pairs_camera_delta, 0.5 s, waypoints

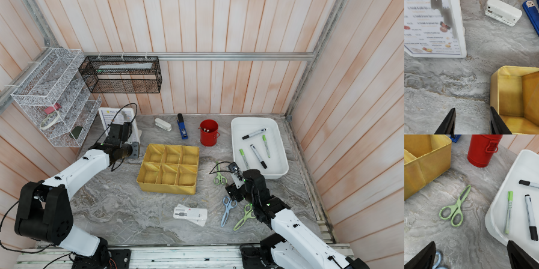R 140 185 839, -25 -19 95, 84 -52 12, 84. L -309 66 910, -3 3 100, 100 3 3, 40. Camera 878, 0 -64 -77

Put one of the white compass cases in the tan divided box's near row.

R: position x=-125 y=+54 z=-49 rotation rx=-17.9 ry=-5.0 rz=-29.9 grip=-5 | L: position x=+40 y=-14 z=+1 rotation rx=-20.3 ry=+3.5 rz=+2.5 grip=-1
